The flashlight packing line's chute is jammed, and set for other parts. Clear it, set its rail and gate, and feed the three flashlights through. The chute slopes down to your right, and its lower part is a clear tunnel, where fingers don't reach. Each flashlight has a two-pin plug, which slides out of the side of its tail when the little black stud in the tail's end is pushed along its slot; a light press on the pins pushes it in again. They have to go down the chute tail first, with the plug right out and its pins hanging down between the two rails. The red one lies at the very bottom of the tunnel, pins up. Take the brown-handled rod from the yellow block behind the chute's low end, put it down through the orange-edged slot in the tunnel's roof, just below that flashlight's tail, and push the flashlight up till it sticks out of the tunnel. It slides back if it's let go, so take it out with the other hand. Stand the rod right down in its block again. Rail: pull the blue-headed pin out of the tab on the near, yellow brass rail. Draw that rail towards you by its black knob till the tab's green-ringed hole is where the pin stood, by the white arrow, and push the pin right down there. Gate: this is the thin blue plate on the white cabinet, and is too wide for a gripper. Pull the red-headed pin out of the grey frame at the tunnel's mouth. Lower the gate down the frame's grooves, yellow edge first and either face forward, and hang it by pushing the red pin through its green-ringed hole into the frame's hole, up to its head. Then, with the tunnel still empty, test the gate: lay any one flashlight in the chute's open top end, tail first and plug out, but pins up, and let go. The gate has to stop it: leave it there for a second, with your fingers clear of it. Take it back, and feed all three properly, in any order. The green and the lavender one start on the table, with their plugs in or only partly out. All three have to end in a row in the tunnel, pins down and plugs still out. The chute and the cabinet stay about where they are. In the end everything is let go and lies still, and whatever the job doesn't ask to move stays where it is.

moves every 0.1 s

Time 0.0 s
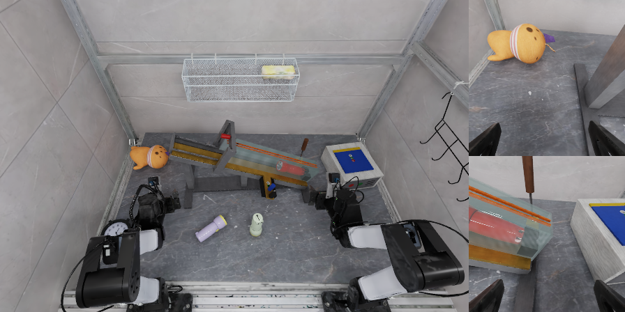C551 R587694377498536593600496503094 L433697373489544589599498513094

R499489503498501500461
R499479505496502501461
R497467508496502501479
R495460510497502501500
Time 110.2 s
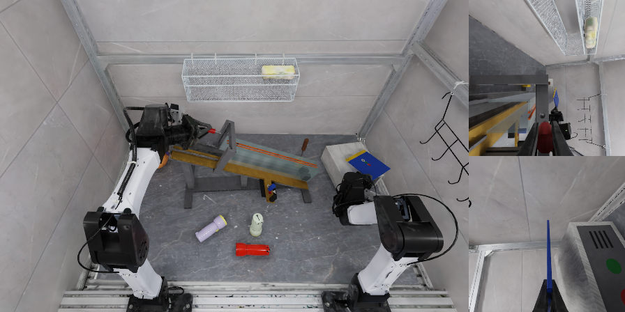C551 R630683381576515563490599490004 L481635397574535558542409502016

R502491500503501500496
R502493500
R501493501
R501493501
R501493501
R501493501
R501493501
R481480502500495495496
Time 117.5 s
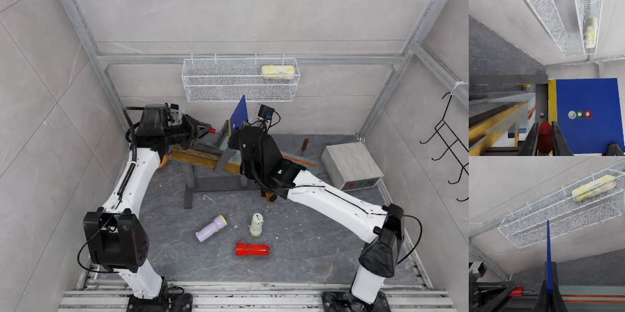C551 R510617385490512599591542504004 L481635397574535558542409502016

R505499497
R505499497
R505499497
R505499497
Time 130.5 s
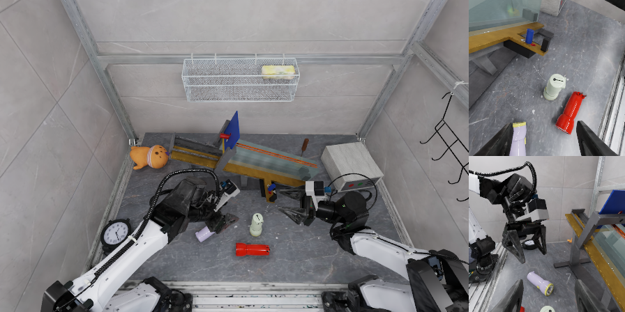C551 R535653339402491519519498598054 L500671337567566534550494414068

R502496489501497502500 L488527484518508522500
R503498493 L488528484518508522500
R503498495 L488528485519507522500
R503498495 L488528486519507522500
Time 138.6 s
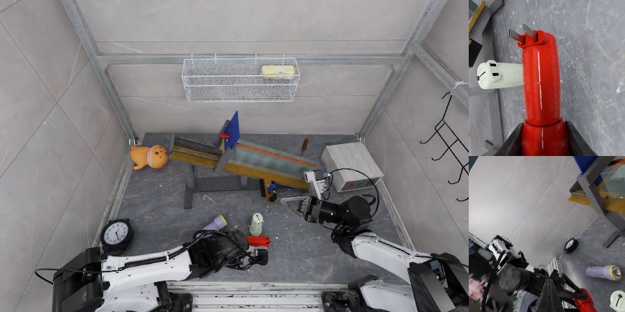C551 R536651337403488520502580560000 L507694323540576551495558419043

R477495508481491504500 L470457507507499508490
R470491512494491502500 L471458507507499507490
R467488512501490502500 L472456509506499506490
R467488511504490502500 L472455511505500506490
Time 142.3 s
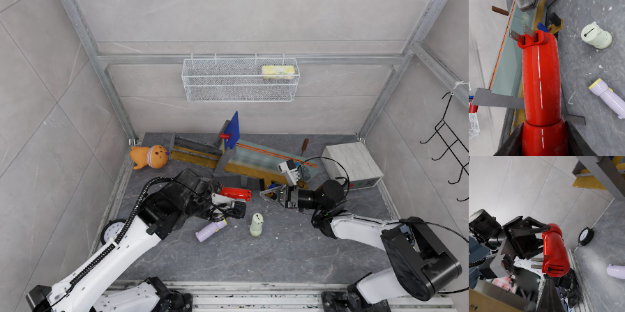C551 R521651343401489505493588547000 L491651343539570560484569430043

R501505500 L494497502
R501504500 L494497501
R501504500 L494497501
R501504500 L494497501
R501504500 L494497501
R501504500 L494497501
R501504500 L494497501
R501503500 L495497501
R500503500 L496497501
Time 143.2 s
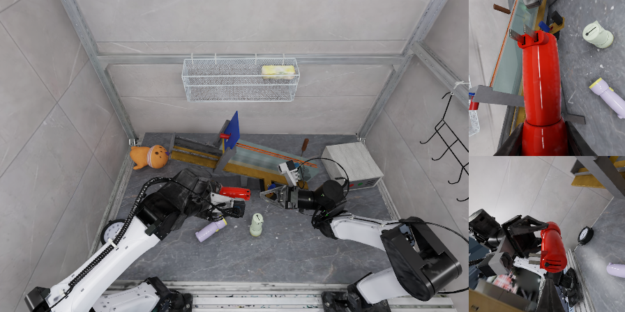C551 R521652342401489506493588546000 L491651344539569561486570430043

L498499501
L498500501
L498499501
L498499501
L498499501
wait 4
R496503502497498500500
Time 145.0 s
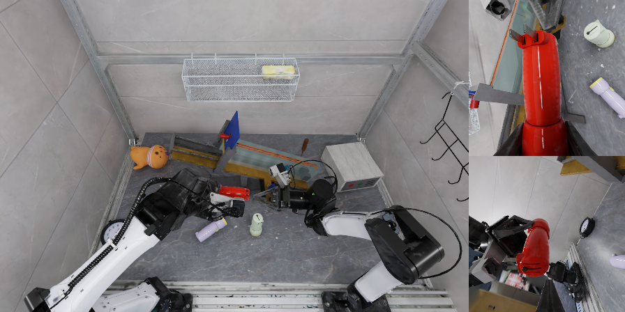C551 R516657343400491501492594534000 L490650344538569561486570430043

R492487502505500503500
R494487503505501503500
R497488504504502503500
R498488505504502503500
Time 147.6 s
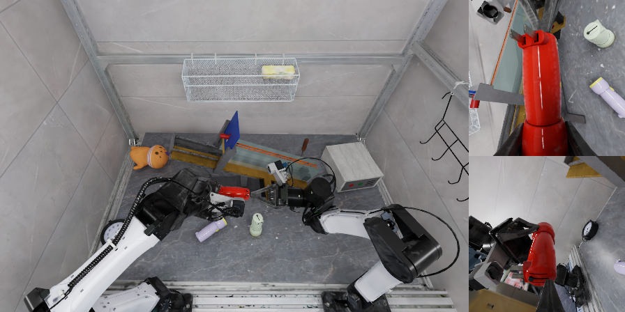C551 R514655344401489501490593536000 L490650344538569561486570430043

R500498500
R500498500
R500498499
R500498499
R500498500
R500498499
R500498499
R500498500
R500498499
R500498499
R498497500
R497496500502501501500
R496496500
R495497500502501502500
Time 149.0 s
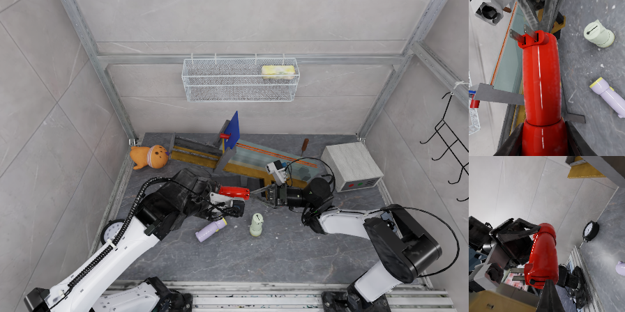C551 R513654344401489501490593537000 L490650344538569561486570430043

R495496501
R495496502
R497498502
R498498501
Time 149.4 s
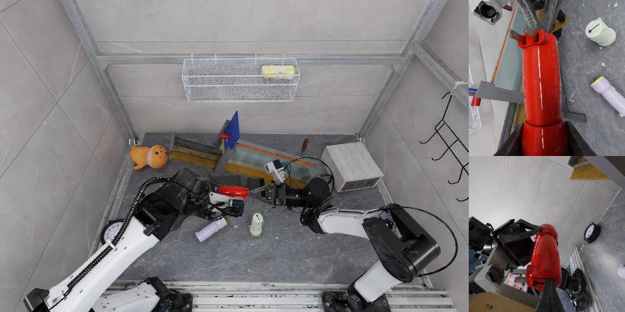C551 R513653344401488502489592538000 L490650344537569562487570430043

R496499500501500501514 L502501499
R495499500501500501514 L502502499
R494499500501500501525 L502502499
R493498500501500501515 L502501499
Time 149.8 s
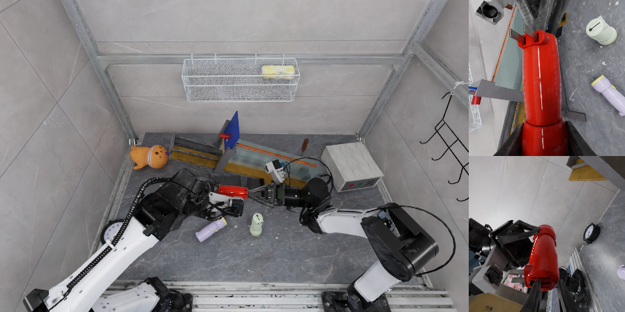C551 R512654345401488503489592537023 L489650344537569563487571430043

R493496499502499501522 L503502499
R493495498502499501515 L503503500
R494495496502499501522 L504505500
R495495495502498501515 L504507500498502501490
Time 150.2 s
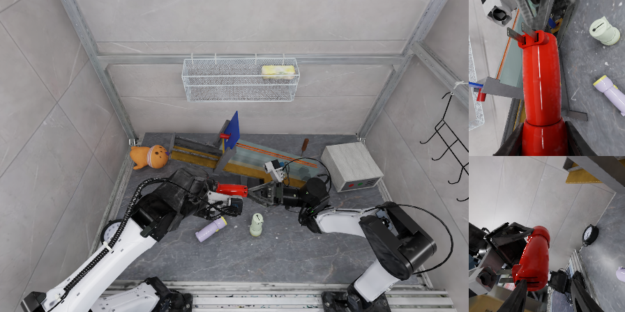C551 R511655346401488505490593536051 L489648344537567564489572431043

R495494494503498501508 L505509499497502501490
R495493493504497501500 L504511499497502502490
R495493493504497501500 L505511499497502502490
R495493493504497501500 L504511500497502502490
R498493493504497501500 L504511500497502502490
R500494493504497501500 L504511500497502502490
R502494493504497501500 L505511499497502502490
R504494493504497501500 L505511499497502502490
R506495493504497501500 L504511500497502502490
R508495493504497501500 L504511500497502502490
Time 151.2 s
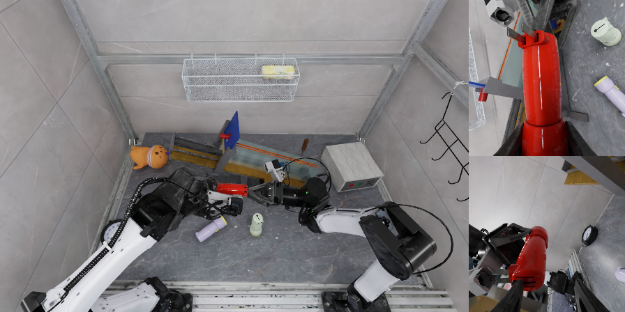C551 R512655347401488505491593536054 L489648344538567564489572431043

R512495492504497501500 L503511499497502502490
R514496491503497501500 L502510499497502502490
R515496491503497501500 L501510499497501502490
R515496492503498501500 L501509499498501502490
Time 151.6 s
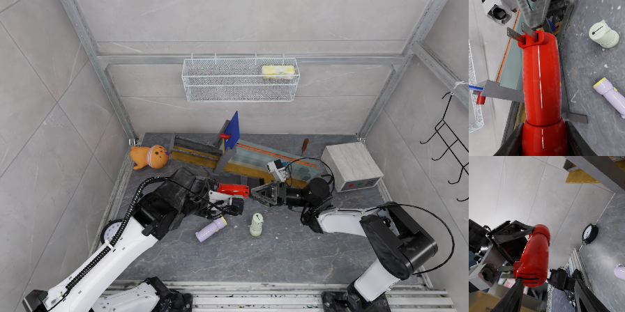C551 R514655346401488503490592537054 L490648344539568563488571431043

R515497492502498501500 L501508498
R515499492 L500508498
R514500492 L500508499
R510499492 L500508499
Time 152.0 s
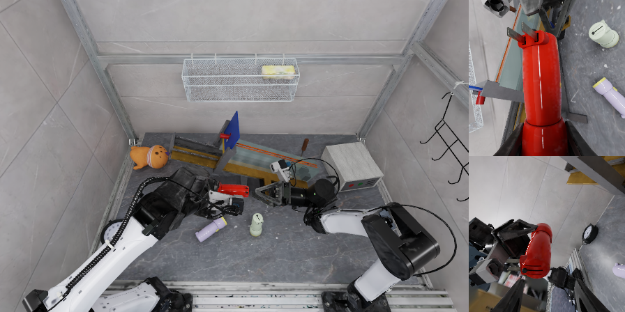C551 R517654346401487503489592537054 L490648344538568563488571431043

R507498492 L500508498
R506499493 L500508498
R505499493 L500508498
R505500494 L500508498
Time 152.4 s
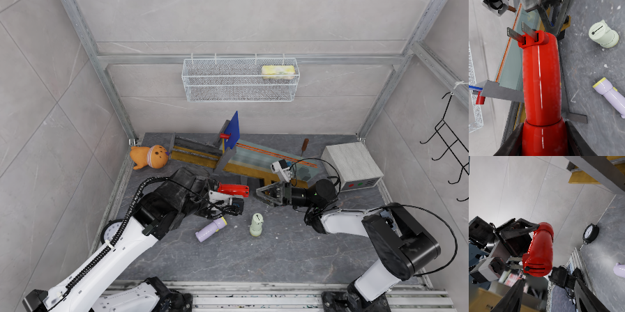C551 R517654345401486502488592538054 L490648344538568563488571431043

R505500494 L500508498
R505500494 L500507499
R505500494 L500505499
R505500494 L500502500
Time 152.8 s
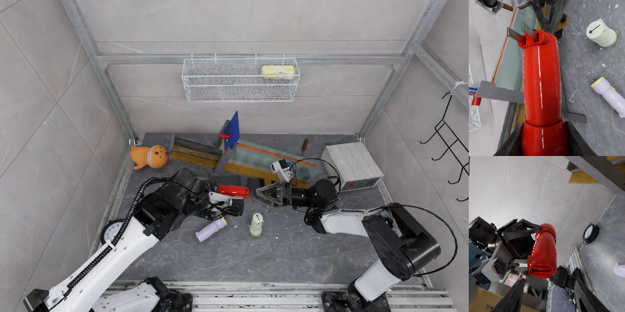C551 R517654345401486502488592538054 L490650344538569562488570430043

R505500494
R505500495
R503500497
R501501499
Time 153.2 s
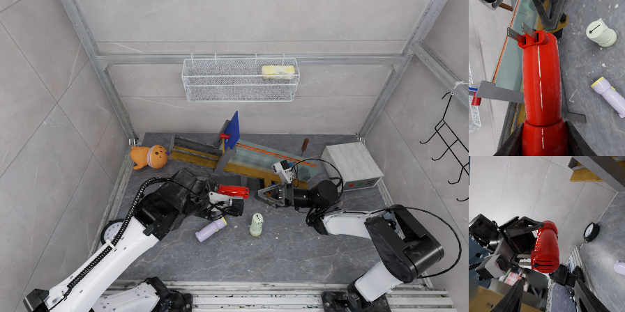C551 R518654344401487501488592538054 L490650344538569562488570430043

hold
hold
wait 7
L486488508498499507490
L472476516497499514490
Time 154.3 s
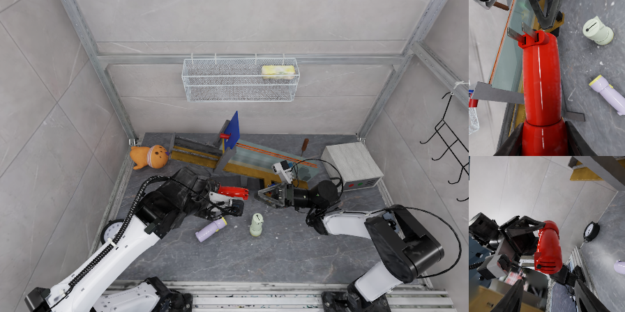C551 R518654344401487501488592538054 L488650345535572560484568428043

L461466525497497518490
L457463526499496519490
L459473520497497519490
L461480517495497520490
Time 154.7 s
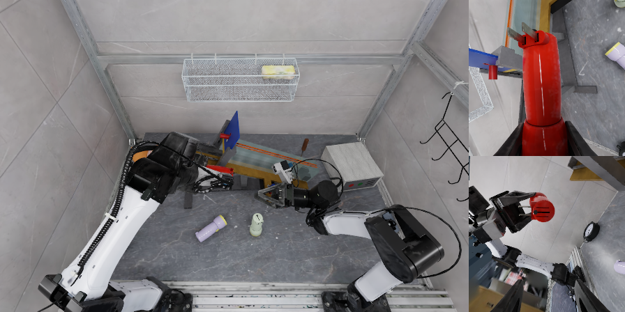C551 R518654344401487501488592538054 L477638356520576561478565427043

L469488511495498516490
L472495516496499514490
L473502522496499513490
L475503528497498512490
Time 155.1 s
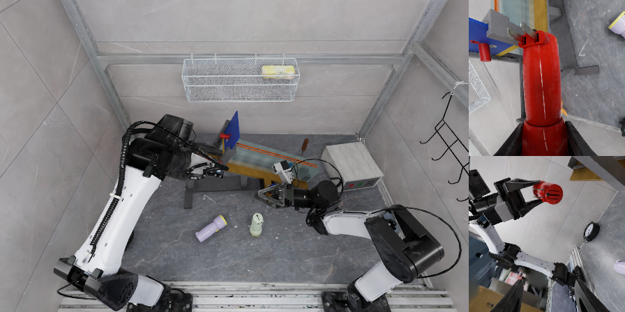C551 R518654344401487501488592538054 L469637364509581558472558423043

L484505534499499509490
L491506537501500505490
L495505539503501502490
L495505539500500501490
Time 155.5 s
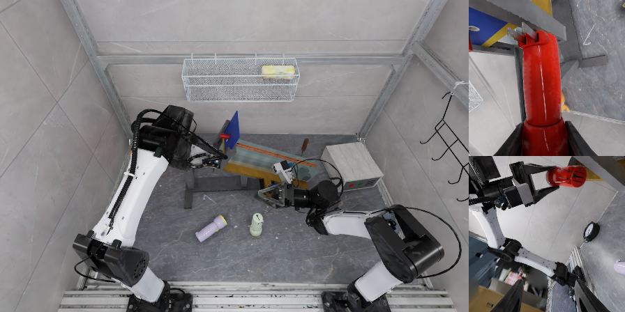C551 R518654344401487501488592538054 L466642375503584555469553421043

L495506537496499500490
L495504536495498500490
L494507533493497499490
L495507526496498499490
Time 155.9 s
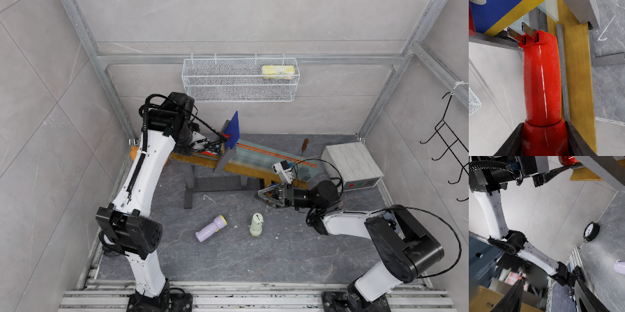C551 R518654344401487501488592538054 L465645389502586552472550418043

L496506522499499499490
L495510510499500500490
L495510505500500501490
L496507503
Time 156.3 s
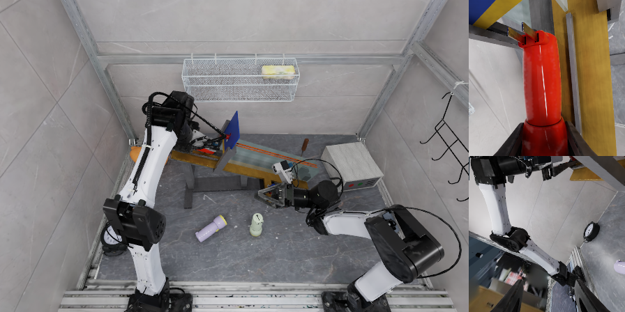C551 R518654344401487501488592538054 L464650393501587549472548417043

L497503501
L497494499501500500514
L496494498501500500513
L496494498501500500512
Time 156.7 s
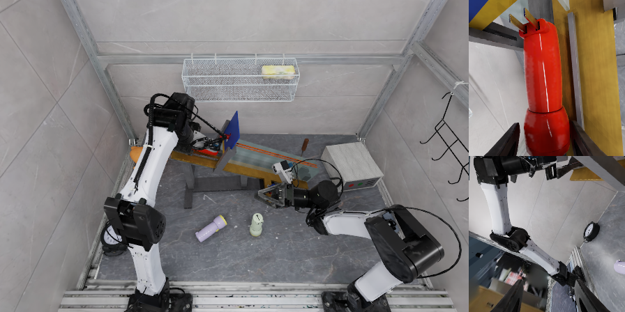C551 R518654344401487501488592538054 L464651394502587550472548417054

L496495496
L497495496
L497495496
L496487489499499501500
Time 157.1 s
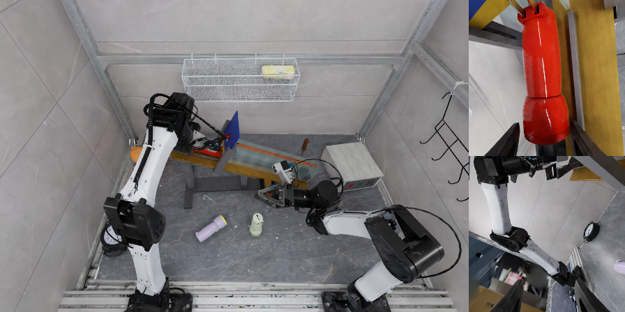C551 R518654344401487501488592538054 L464651394502587550472548417055

L495478482498498501500
L499475479500501499500
L502481479500504498500
L507492479501507495500
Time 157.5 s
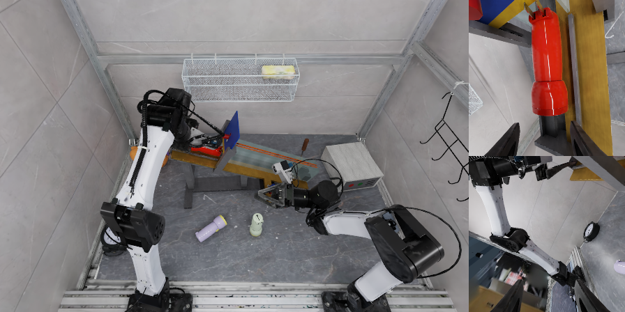C551 R518654344401487501488592538054 L464645391504586551472550418055

L511493480505510493500
L515491481509513490500
L517485486512514489500
L516483493512512490500
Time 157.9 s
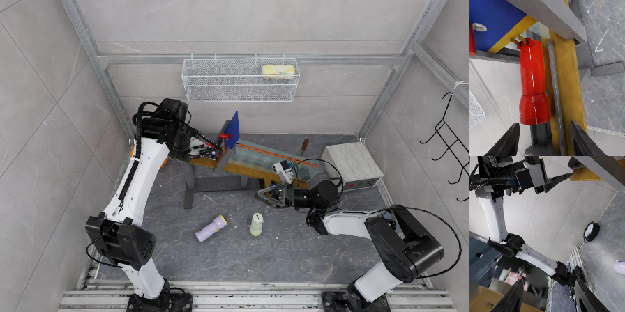C551 R518654344401487501488592538054 L467645383516583553467556424055

L514485496511511491500
L512489497509510492500
L510491495507509493500
L510489494507508493500
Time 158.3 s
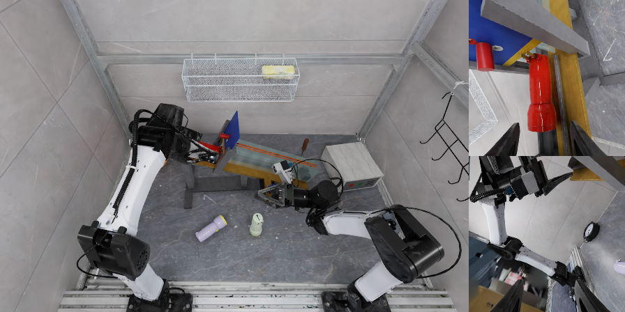C551 R518654344401487501488592538054 L471645382527578557465563431055

L509489494507507494500
L506490495506505496500
L503490497504503497500
L501491498503502498500
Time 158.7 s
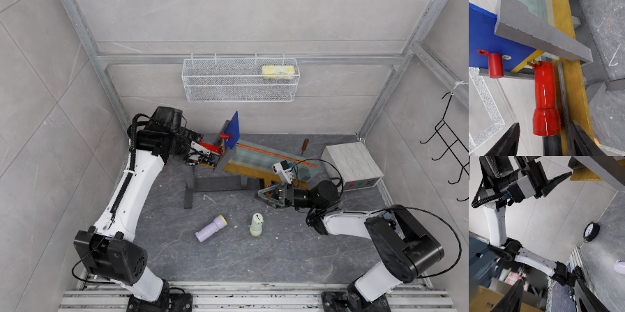C551 R518654344401487501488592538054 L473644382532575558464567435055

L500493497
L499493497
L499494497
L500496497500500498500
L500499499499499498500
L500499499
L500498499
L500498498
L500498499
L500499499
L500498499
L500498498
L500499499
L500498499
L500498498
L500498498
L500499499
L500498499
R501500500 L496501504492494497506
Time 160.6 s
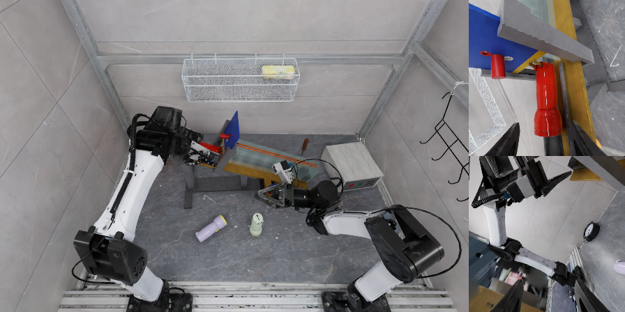C551 R518654344401487501488592538054 L473643382533574558464567435056

L492504509485490496506
L490507515482488496500
L489515513479488496500
L490520507478490497500
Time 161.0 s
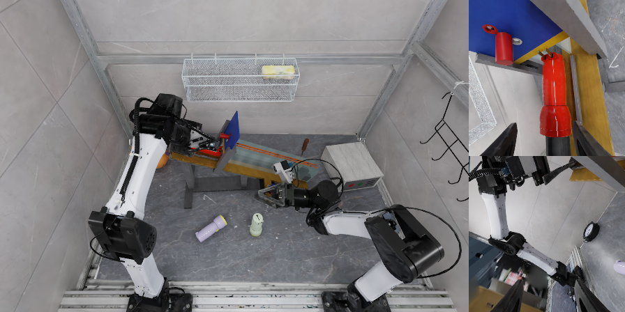C551 R519654344401487501488592538054 L471644390530580552473559424060

L491520504479491497500
L491520500481492497500
L491520497483493497500
L491519496485494497500
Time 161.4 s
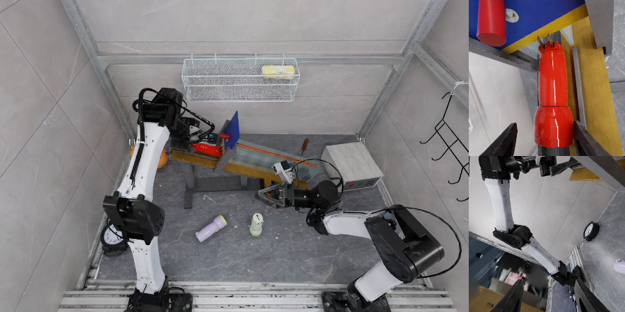C551 R519654344401487501488592538054 L468649394528586543479549415060

L492518498486494498500
L495513497489496498500
L498510495491497498500
L499506492493498498460
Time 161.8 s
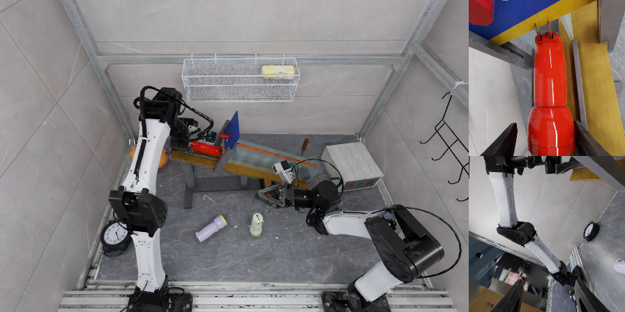C551 R519654344401487501488592538054 L467652395527589537482543411052

L500503493495499498460
L500503494496499499460
L500504495496499499460
L500503495496499499460
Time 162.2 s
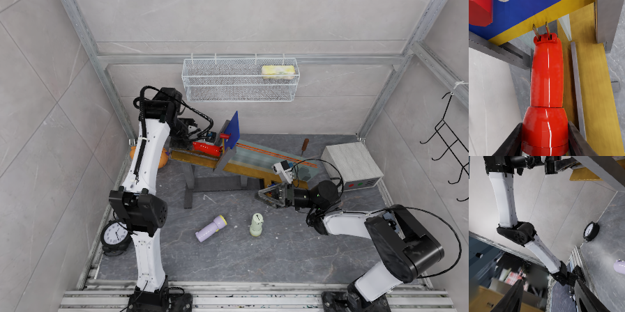C551 R519654344401487501488592538054 L467652394527589537483542411045

R503499499492499499500 L495497496503503500490
R505498498484499499500 L490490497511507501490
R506497498477499499500 L487482492517510502490
R507495497473499499500 L484474489521512503490
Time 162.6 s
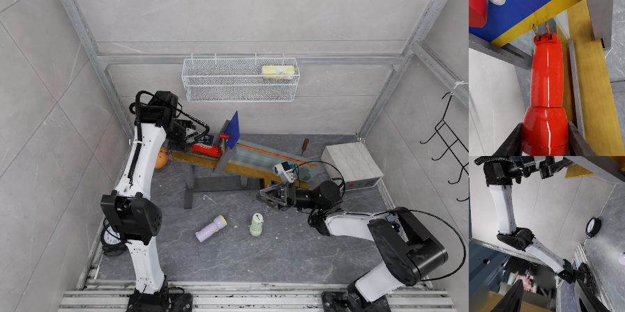C551 R520654344401488502489596525054 L465651393530585543478550416045

R506495497472499499500 L491469477520511504490
R506497498472499499500 L501468469518510504490
R504499499476499499500 L508471470514508502490
R503502503481501499500 L510477466511505500490
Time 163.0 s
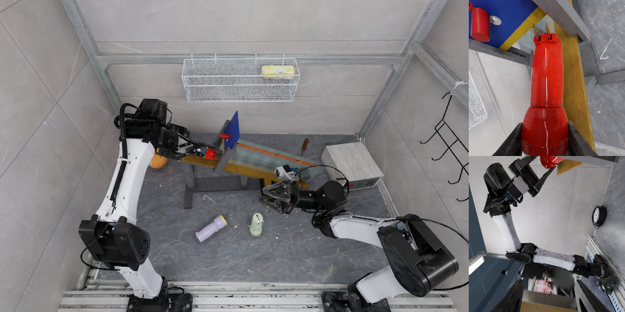C551 R522652343401489504489599502054 L463644384531579553470561427045

R501504505487502499500 L511483464509502498490
R500504505491503499500 L510488464506501497490
R500502505494503499500 L515488465508502494490
R500501504496503499500 L519489467511503491490
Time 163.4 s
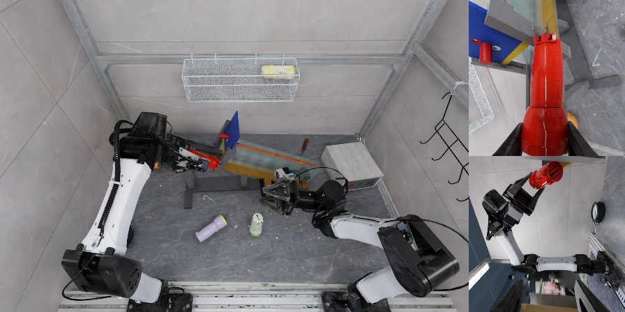C551 R522654343401490505490599494054 L467643372535575556469565431045

R500499503497502500500 L525496467512505488490
R500498503 L529495469514506485490
R501497502 L531492472516507483490
R501497502 L533491473517507482490
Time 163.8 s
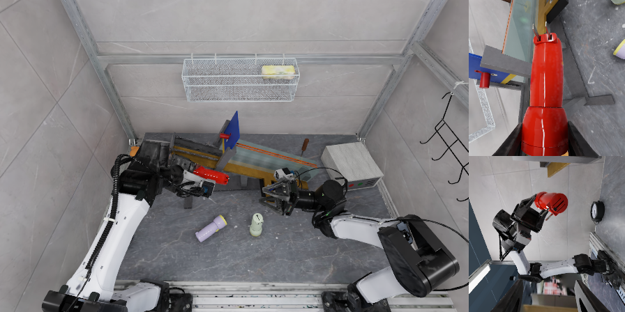C551 R522654343401491505490599492054 L474648359546566559472574439045

R501497502 L525486484514505485490
R500497502 L525485485514505485490
R500498502 L524485485514504485490
R500498502 L523491482512504486490
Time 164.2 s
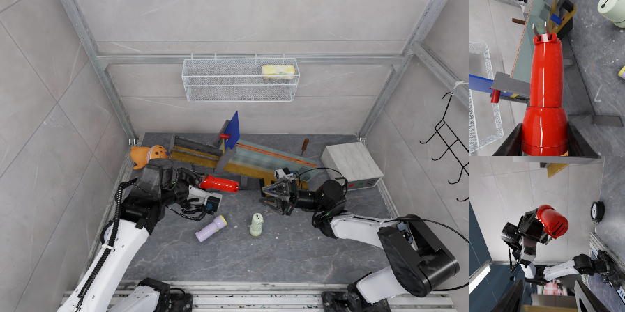C551 R522654343401491505490599492054 L481650352556555562477583448045

R500498502 L520488483512504487490
R500497502 L516485489512502488490
R500497502 L514486491511501489490
R500498501 L511487493509500490490
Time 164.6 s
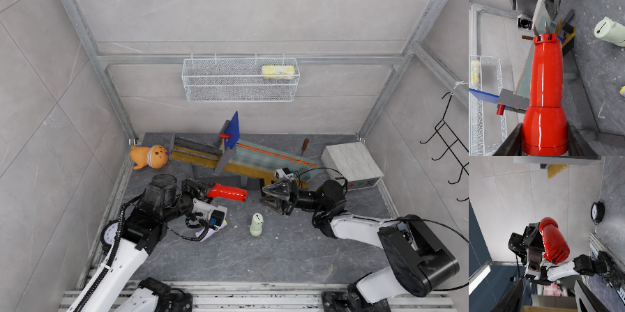C551 R522654344401490506490599492054 L487651346563545563482588456045

R500498501 L507486496508498492490
R500498501 L505487498508498493490
R500498501 L504488498507498493490
R500498501 L502488500506498494490
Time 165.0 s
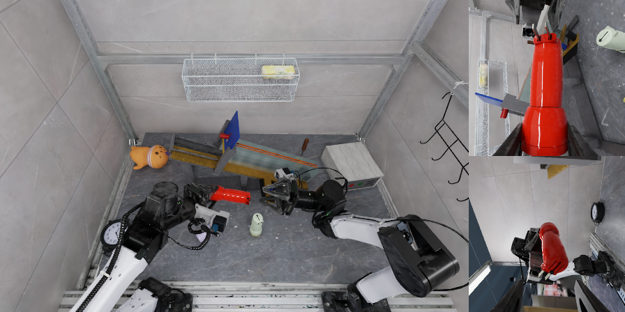C551 R522654344401490506490599492054 L489652344566540564485590459045

R500498501 L501487502505497495490
R500496498502500500500 L502487503504499497490
R500494496504499501500 L503490502504500498490
R499493495505498501500 L503491502503501498490
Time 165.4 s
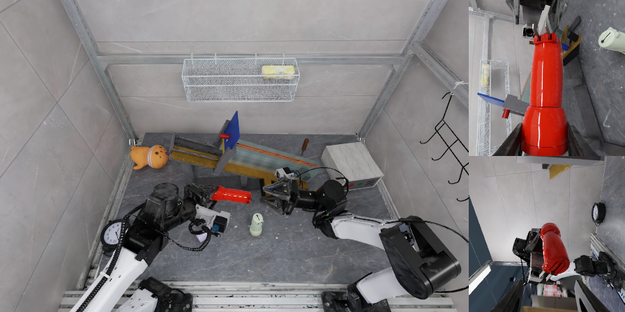C551 R522653344401490506490599493054 L489651344566538565486591460045

R499496496504498501500 L502491502503501498490
R499497496504498501500 L502491502503501498490
R499497496504498501500 L502489501504501498490
R499497496503498500500 L502489500504501498490
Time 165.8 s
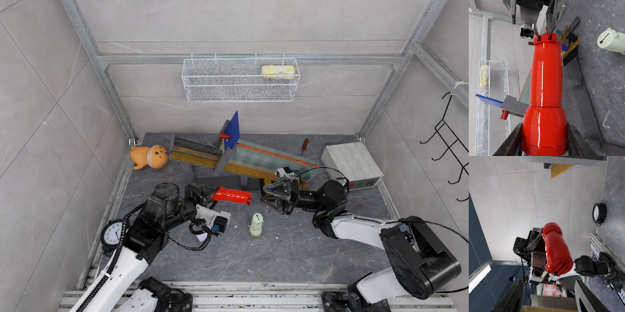C551 R522653343401489506489599494054 L489652344566539564486591460045

R499498496503498500500 L502489501504501498490
R499498496503498500500 L502489501504500498490
R499499497503498500500 L502489501504500498490
R499499497502498500500 L501489501504500498490
R499499497503498500500 L501489502504500498490
R499499497503498500500 L501489502504500498490
R499498497503498500500 L501489502504500498490
R499499497502498500500 L501489502504500498490
R499499497502498500500 L501489502504500498490
R499499497503498500500 L501490501503500498490
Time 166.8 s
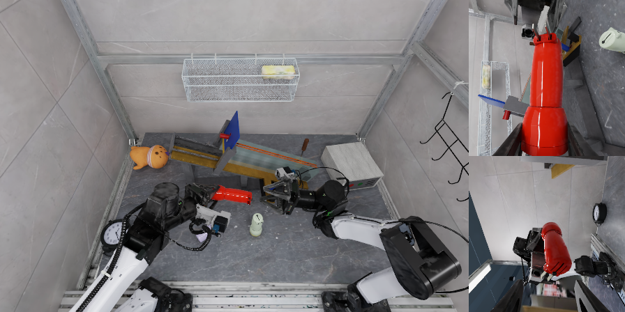C551 R522652343401489506489599494054 L490651344566538565486591461045

R499499497503498500500 L500492501502500498490
R499499496503498500500 L500493500
R499499497503498500500 L500494500
R499499497502498500500 L501494499
R499499497502498500500 L501494499
R499498497503498500500 L501494499
R499499496503498500500 L500494500
R499499497503498500500 L500494500
R499499497502498500500 L500494500
R499499497503498500500 L501494499
R499499497503498500500 L501494499
R491501497495499502500 L501494499
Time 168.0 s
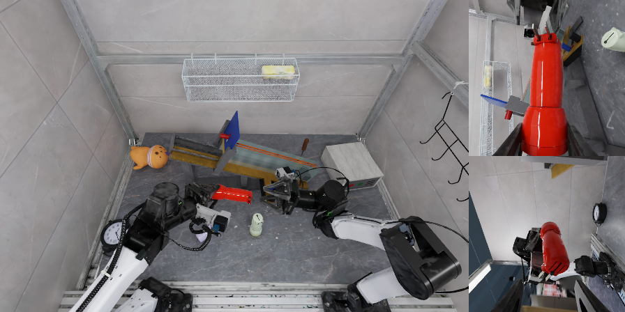C551 R522652343401489506489599494055 L490650344567537565486591462045

R484504497488499505500 L500494500
R476499500487499506500 L500494500
R473496502489499506500 L500494500
R481493505494501505500 L500494500
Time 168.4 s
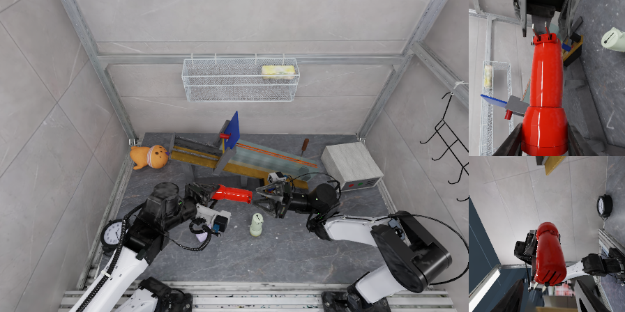C551 R516654342401487506486597481055 L490650344567537565486592462045

R482491507498502503500 L500494500
R483496508 L501495499
R483500506500501499500 L501495499
R483502506 L500496499
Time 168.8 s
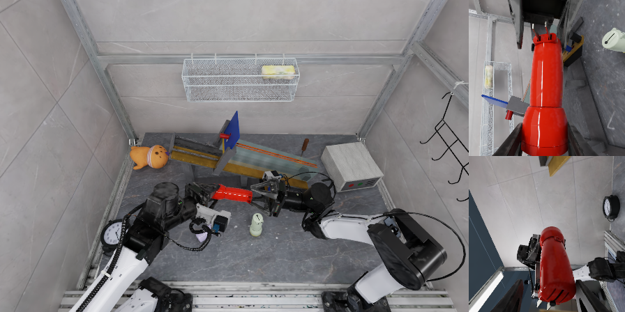C551 R512652343401485508484597480055 L490650344567537565486592462045

R484501505 L500495500
R484501504 L500496500
R485502504 L500496499
R489503504 L500496500
